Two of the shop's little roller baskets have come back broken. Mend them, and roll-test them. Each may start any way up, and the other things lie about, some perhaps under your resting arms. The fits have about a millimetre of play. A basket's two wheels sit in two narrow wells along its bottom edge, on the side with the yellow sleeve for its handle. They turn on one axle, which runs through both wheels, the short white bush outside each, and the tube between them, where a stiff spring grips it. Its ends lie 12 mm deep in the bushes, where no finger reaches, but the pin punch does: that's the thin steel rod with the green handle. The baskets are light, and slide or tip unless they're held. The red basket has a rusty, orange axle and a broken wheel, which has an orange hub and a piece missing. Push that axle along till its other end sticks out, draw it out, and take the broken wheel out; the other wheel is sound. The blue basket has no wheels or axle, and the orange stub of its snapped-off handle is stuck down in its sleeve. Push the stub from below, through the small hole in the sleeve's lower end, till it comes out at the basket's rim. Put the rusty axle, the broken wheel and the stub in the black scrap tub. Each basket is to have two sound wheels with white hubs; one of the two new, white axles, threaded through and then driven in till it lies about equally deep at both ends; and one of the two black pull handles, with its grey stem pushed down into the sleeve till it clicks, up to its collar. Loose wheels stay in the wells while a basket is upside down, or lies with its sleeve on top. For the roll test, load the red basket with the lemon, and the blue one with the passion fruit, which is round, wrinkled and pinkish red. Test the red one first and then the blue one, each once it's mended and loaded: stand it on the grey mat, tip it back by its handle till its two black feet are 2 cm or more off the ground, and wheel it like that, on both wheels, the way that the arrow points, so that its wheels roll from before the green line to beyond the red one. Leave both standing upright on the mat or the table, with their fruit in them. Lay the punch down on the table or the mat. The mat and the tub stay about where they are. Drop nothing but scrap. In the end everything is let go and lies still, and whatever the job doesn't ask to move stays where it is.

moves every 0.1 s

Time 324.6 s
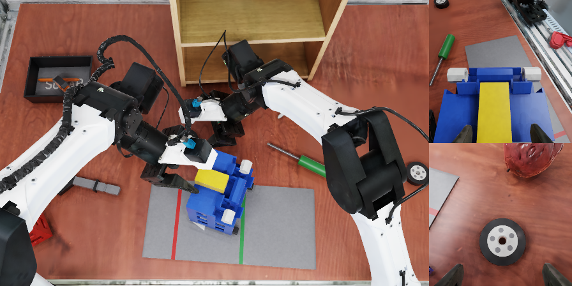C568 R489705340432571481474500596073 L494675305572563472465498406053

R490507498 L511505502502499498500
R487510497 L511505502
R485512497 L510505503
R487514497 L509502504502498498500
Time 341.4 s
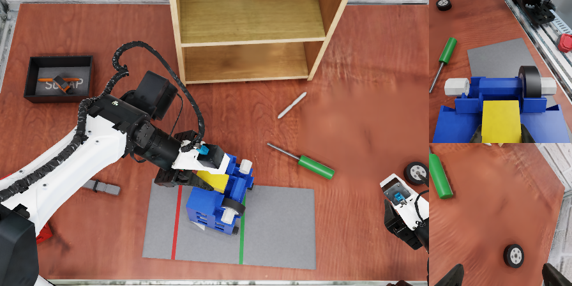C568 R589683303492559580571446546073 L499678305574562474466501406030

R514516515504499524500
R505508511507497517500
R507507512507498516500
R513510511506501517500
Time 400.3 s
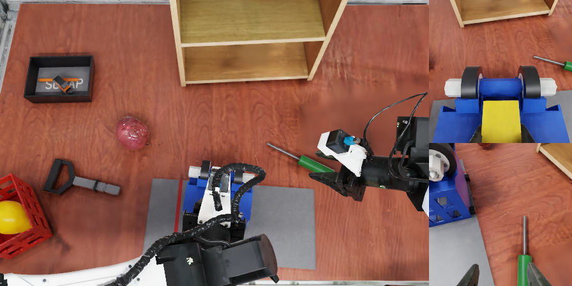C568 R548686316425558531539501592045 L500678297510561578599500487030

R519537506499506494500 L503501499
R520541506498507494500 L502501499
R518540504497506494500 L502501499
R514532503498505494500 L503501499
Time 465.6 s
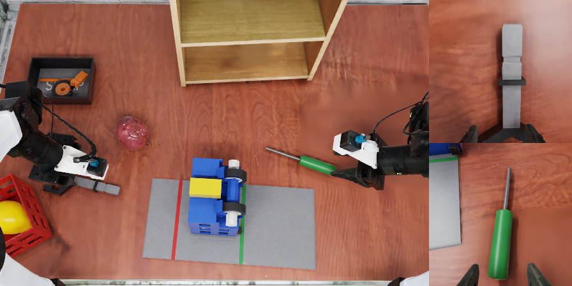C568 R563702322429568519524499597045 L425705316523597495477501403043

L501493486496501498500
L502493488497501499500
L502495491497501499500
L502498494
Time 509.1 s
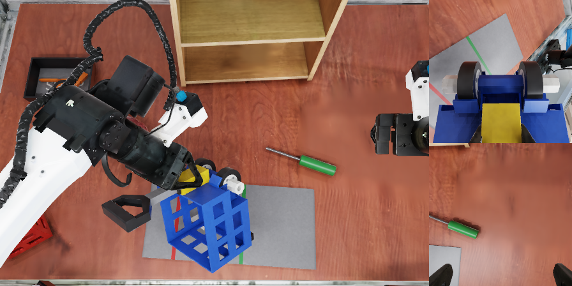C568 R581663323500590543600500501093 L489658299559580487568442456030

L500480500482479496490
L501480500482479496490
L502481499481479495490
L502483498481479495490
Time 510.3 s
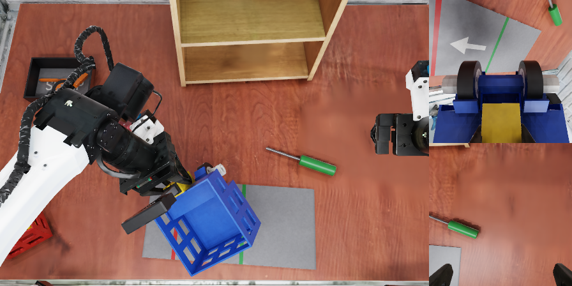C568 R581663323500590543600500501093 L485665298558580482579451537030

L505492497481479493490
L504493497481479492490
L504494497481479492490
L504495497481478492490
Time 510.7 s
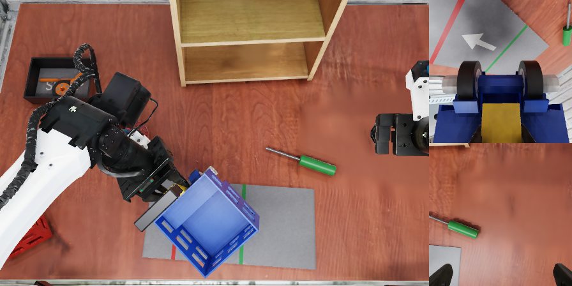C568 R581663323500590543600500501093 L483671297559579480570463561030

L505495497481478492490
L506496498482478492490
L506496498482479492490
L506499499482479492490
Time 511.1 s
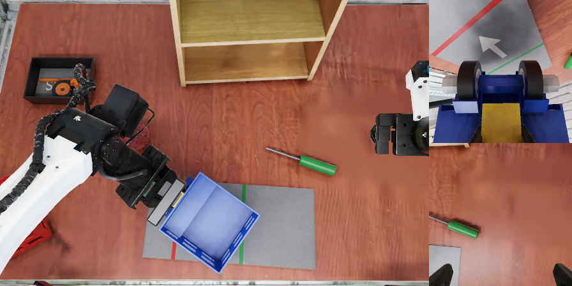C568 R581663323500590543600500501093 L482679296560578480556478580030

L506501499483479491490
L508495500487484491490
L508493501489486490490
L510490503490488490490
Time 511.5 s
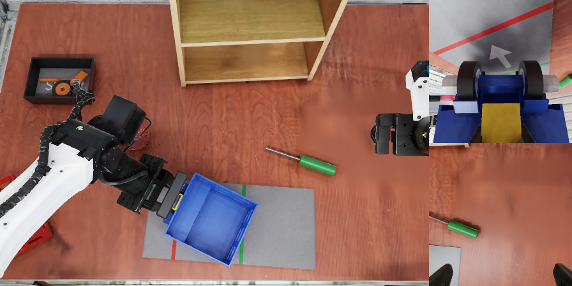C568 R581663323500590543600500501093 L481685295561577480542489590030

L509493501490488490490
L508493500490490491490
L508490500492492490490
L509489501493493490490
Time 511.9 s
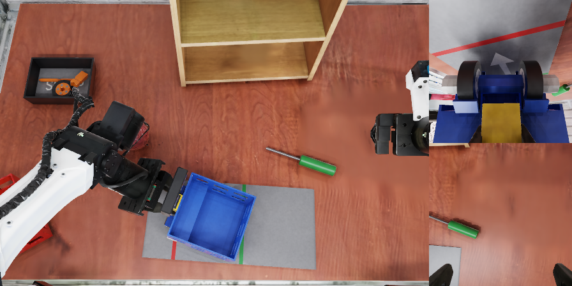C568 R581663323500590543600500501093 L481688295562576482533495594030

L509489500493494490490
L509490500492494490490
L509491499492494490490
L509489500493495490490
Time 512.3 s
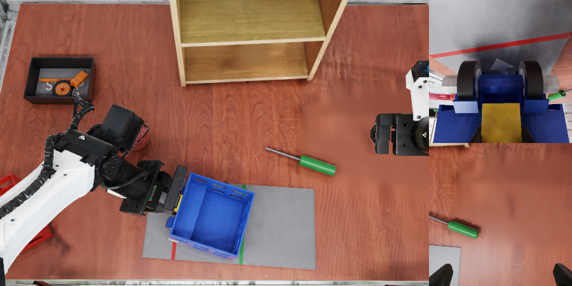C568 R581663323500590543600500501093 L480691295563576482528499596030

L509486499494496490490
L509483500495498490490
L509483500496498490490
L509483499496499490490
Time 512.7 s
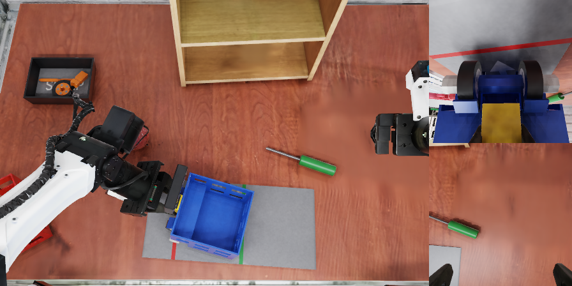C568 R581663323500590543600500501093 L480691295563576482526501596030

L509482499497499490490
L508483499497500490490
L508485499498500492490
L507487499499501493490
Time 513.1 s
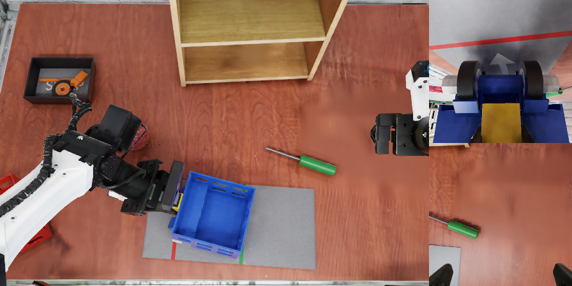C568 R581663323500590543600500501093 L481690295567572481525502597030

L506489499500501495490
L504491500500501497490
L502494500
L501497500
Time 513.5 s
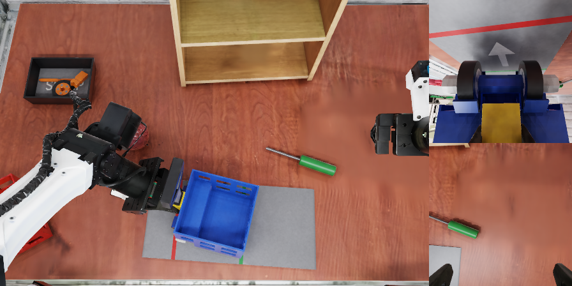C568 R581663323500590543600500501093 L483687296570569480525502597030

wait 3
L499506500
L498512500
L498512500
L498516499
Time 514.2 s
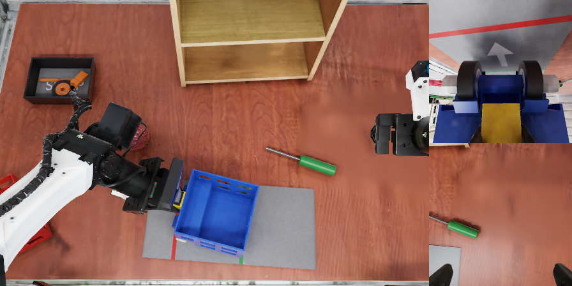C568 R581663323500590543600500501093 L483688296570569481525501597030

L498518499
L498520499500500502490
L498518499
L498519499
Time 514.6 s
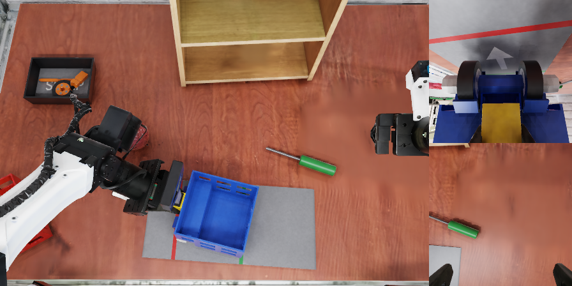C568 R581663323500590543600500501093 L483689296570569482525500597030

L497521500
L497523499
L497524498499501503490
L497520498
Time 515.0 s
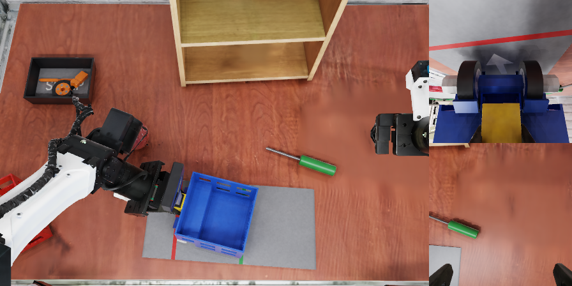C568 R581663323500590543600500501093 L483692296570569482525500597030

L497516499
L497514499
L497514498
L497514498499500503490
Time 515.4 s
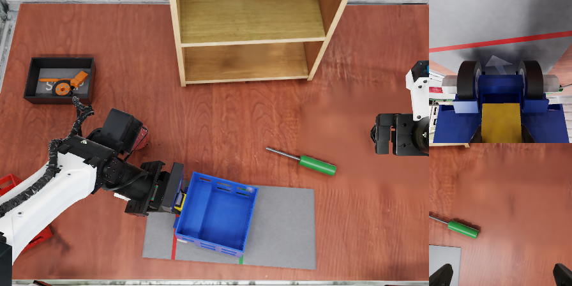C568 R581663323500590543600500501093 L483692296570569482525499597030

L496515498499500503490
L496513498499500503490
L497509499
L498505501
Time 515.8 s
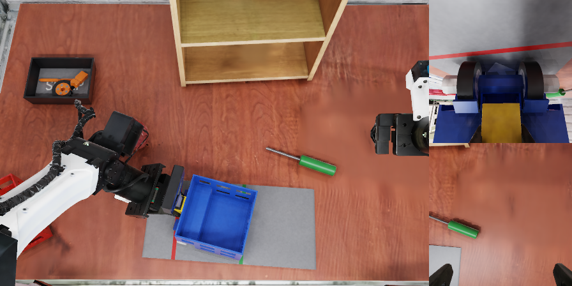C568 R581663323500590543600500501093 L483695295570569481526500597030

L497505501
L497504501
L498504500
L498504500
L498504500
L497504500
L497504500
L497504500
L498504500
L498504500
L498503500
L499502500500500501490
L500500500500500500490
L500500500500500500524
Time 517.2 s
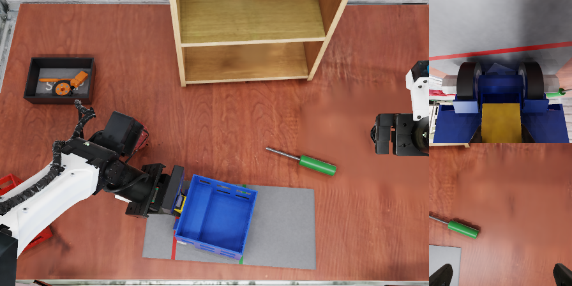C568 R581663323500590543600500501093 L483695296570569481526500597031

L500500500500500500524
L501500500500500500521
L501498499
L501498498
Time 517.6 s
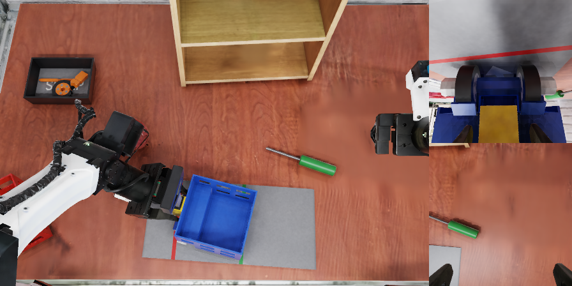C568 R581663323500590543600500501093 L483696296569570482526499597052

L501498498
L494491500
L487484502
L477471507501503499500
L471459511505506499500
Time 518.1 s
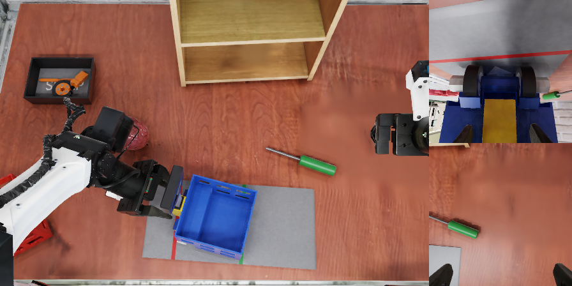C568 R581663323500590543600500501093 L478692298569570482524500597052

L476457513510512501500
L482463509513517504500
L486472506515520507500
L486480507515521509500
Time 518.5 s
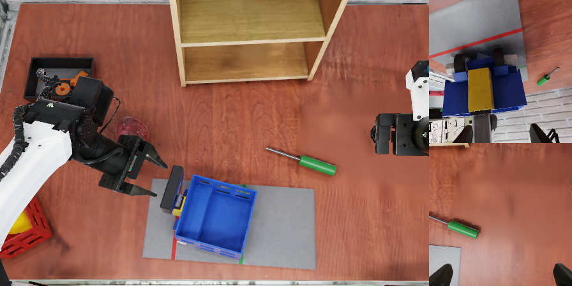C568 R581663323500590543600500501093 L473680305566574485536486592052

L485486510515521510540
L485489512515521510540
L485491513515522510522
L485492514515523511500
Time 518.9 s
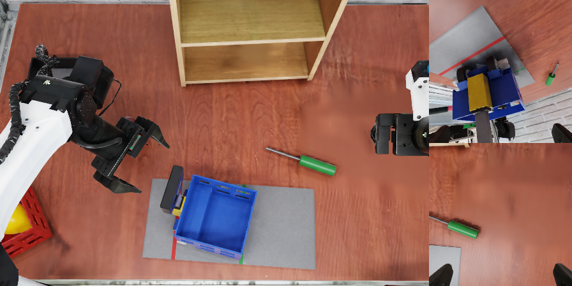C568 R581663323500590543600500501093 L469677310556581485554477581093

L484494516515523511500
L484496516515523511500
L484498516515524511500
L484499516515524511500
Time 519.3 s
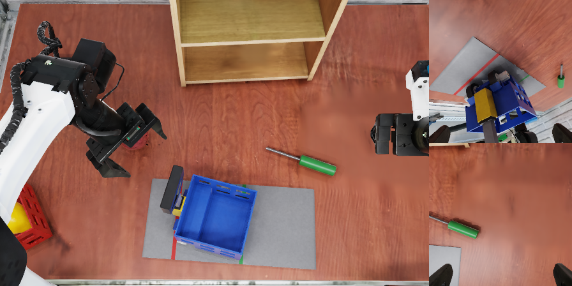C568 R581663323500590543600500501093 L466676316546588487571473565094

L484501518514525511500
L484502519514525512500
L484504520513526512500
L484505520513526512500
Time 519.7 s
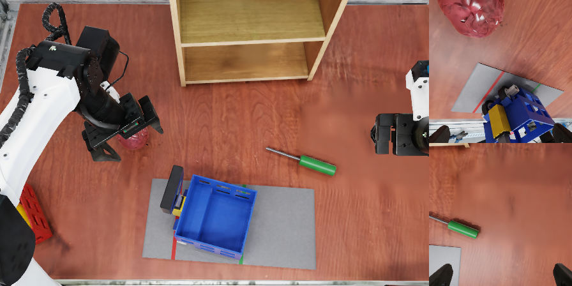C568 R581663323500590543600500501093 L462678322534593489586474544094

L484507520512526512500
L484508520512526512500
L484510522511527512500
L485511523511527513500
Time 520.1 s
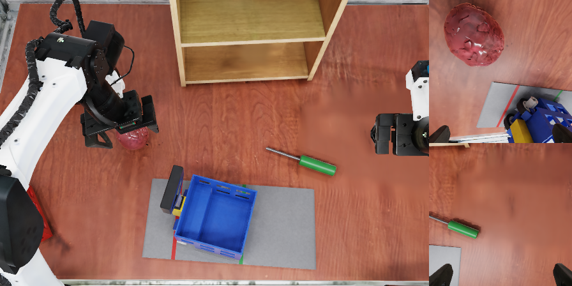C568 R581663323500590543600500501093 L458682328523597490595480522094

L486514524511528513500
L486516524511528513500
L490510520509521509500
L492509520508519508500
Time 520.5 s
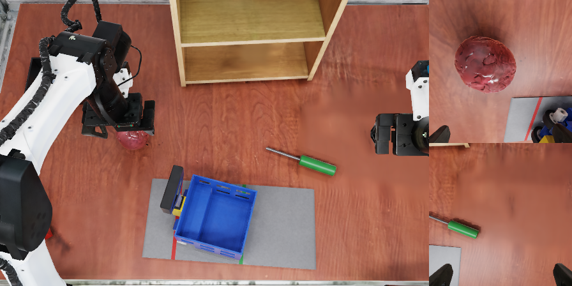C568 R581663323500590543600500501093 L454688332512599491599488500094

L493508519508517507500
L494509519507516507500
L495508517507514507500
L496506514506512506500
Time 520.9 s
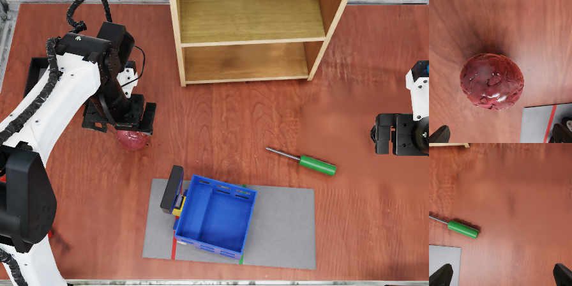C568 R581663323500590543600500501093 L453691335507600493599493488094

L497504513505511505500
L497504511505510505500
L497506511504509505500
L497506511504509505500
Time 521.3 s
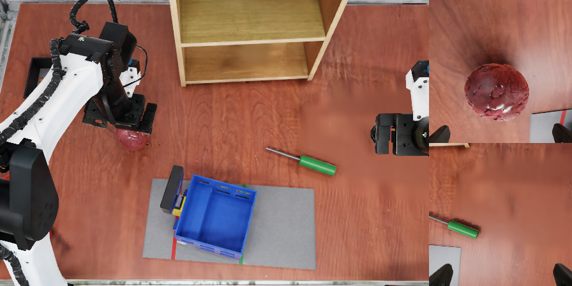C568 R581663323500590543600500501093 L452693337504600496598496482094

L498506509503509505500
L498504508503507504500
L499501506503506503500
L499500505503505502500
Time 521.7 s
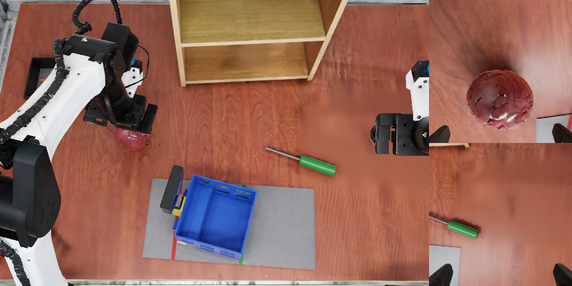C568 R581663323500590543600500501093 L452695339502600497598497478094

L499499504502504502500
L499499503502503502500
L500499503501503502500
L500499502
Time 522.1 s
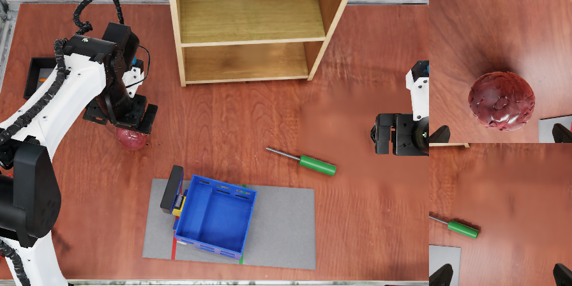C568 R581663323500590543600500501093 L451695339501600497597499475094

L500499502
L500499502
L500499502
L501499502
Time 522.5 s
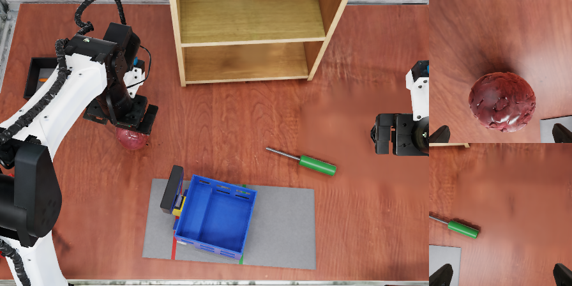C568 R581663323500590543600500501093 L451695339500600498597500474094

L501499501
L500499500
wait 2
L501507500
L501515500
L501521500
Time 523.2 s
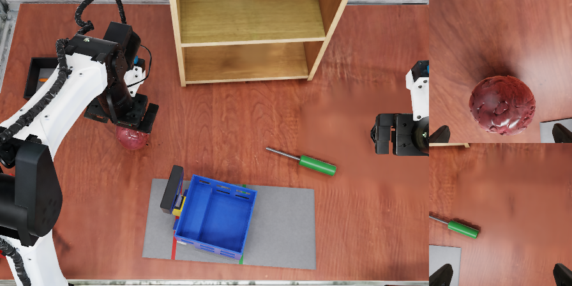C568 R581663323500590543600500501093 L451696340500600499597500474094

L501525498
L501523498
L501516499
L501513499
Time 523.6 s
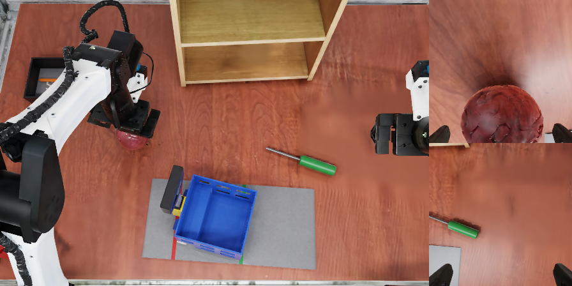C568 R581663323500590543600500501093 L452701340500600498597500474094

L501512499
L501514498
L501515497
L501516496
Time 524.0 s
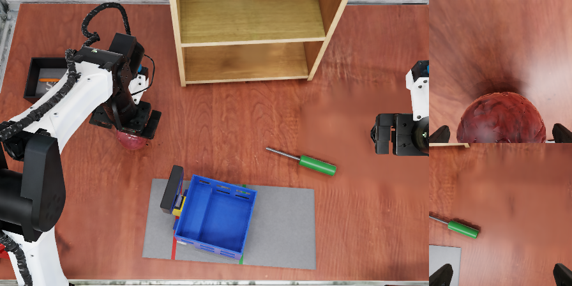C568 R581663323500590543600500501093 L452703340500600499597500474094

L500514496
L500510497
L500507497
L500506497
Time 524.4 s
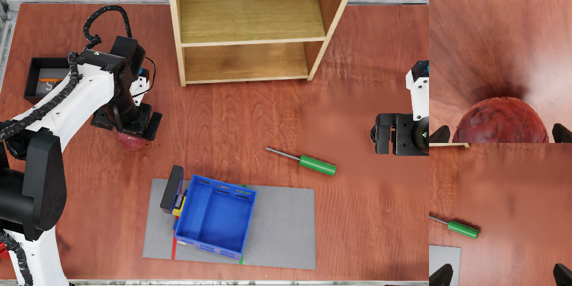C568 R581663323500590543600500501093 L452705340500600499596500474094

L500506496
L499506496
L500505496
L500503498
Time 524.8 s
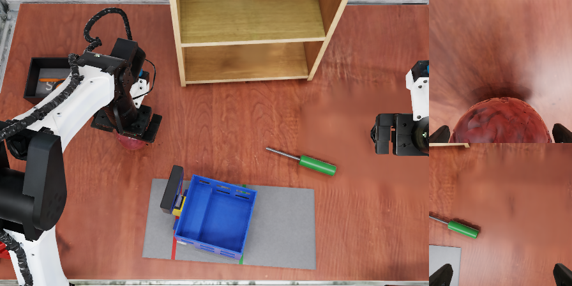C568 R581663323500590543600500501093 L452706340500600498596500474094

hold
hold
hold
hold
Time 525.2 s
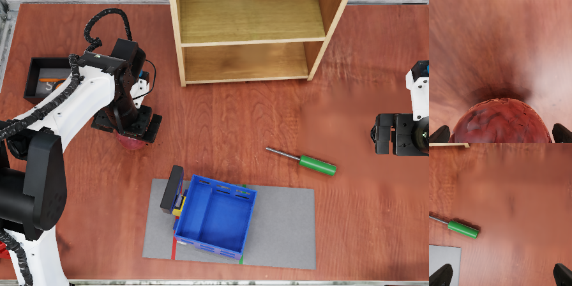C568 R581663323500590543600500501093 L452706340500600498597500474094

L500500499500499500460
L500500499500499500460
L500500499500500500460
L500500500500500500460
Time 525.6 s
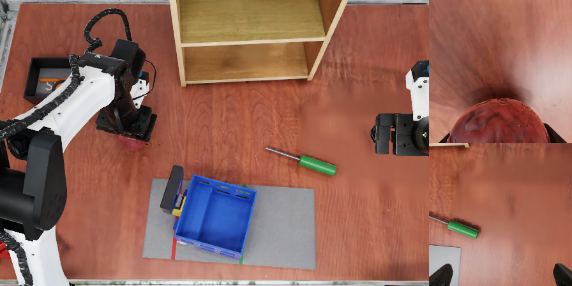C568 R581663323500590543600500501093 L452706340500600498597500475071

L500500500500500500460
L500500500500500500460
L501487500
L502474499500501500490
L517463498501509500490
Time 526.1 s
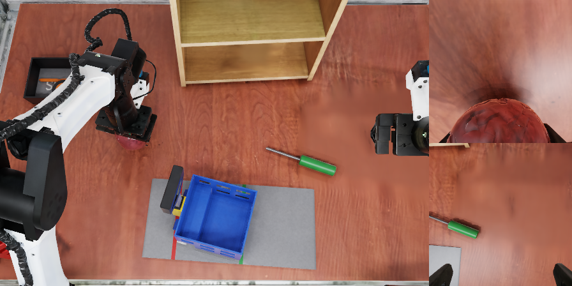C568 R581663323500590543600500501093 L452705339499600496597500474071

L532455498502516500490
L542453496503522499490
L544455492502525500490
L539460489501526500490
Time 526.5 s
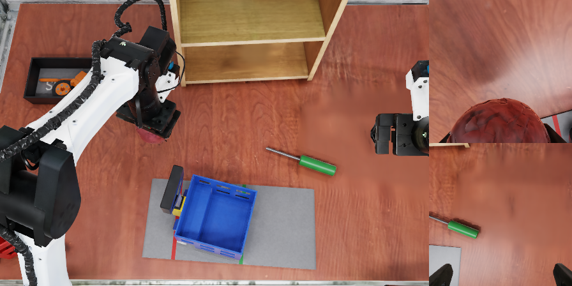C568 R581663323500590543600500501093 L465695339500600499591500458071

L536463487500526501490
L534469485499526501490
L533473484498527502490
L519483487498519502490
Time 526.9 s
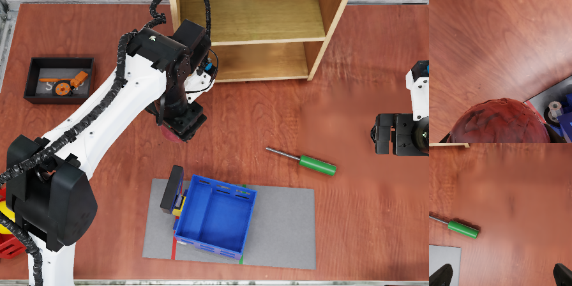C568 R581663323500590543600500501093 L480684335501600501575500433071

L517484486499519502490
L518482483499521502490
L524478481500525501490
L529478478501527500490
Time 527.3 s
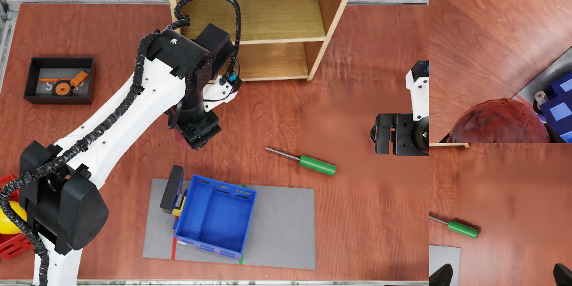C568 R581663323500590543600500501093 L488680330499600500559501419071

L525482473500528501490
L520484472500527501490
L517484470501527500490
L515483469502527499490
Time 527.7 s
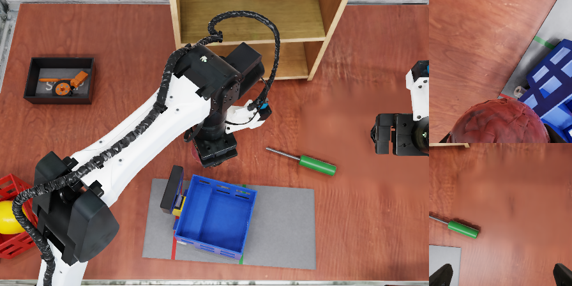C568 R581663323500590543600500501093 L496679321497600498535499407071

L512482465502528498490
L511480463503528497490
L510479462504528496490
L510481463504526495490
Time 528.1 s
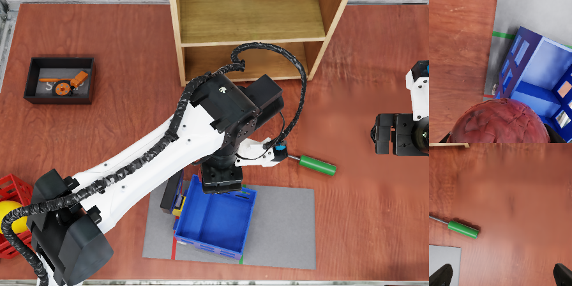C568 R581663323500590543600500501093 L500678307496600497509498400071

L507483475504519495490
L505485481504517495490
L504487484504515495490
L503488482504514496490
